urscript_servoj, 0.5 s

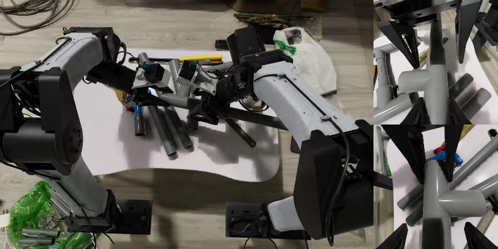R joints 15 97 61 -46 -42 -55, 276 -10 104, -6 68 -73, 95 -19 -26, 73. L joints 1 112 72 -69 57 112, 291 61 109, -18 -84 -52, -98 20 2, 33. Camera 53 -5 734, 26 2 -96, 3 -100 -2
servoj([0.2598, 1.6877, 1.0615, -0.7963, -0.7311, -0.9659]) # right
rq_move(57) # right
servoj([0.0103, 1.9611, 1.2597, -1.2129, 0.9913, 1.9492]) # left
rq_move(167) # left

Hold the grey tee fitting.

servoj([0.2548, 1.6951, 1.0696, -0.8052, -0.7437, -0.9831]) # right
rq_move(220) # right
servoj([0.0103, 1.9612, 1.2597, -1.2153, 0.9914, 1.9493]) # left
rq_move(255) # left
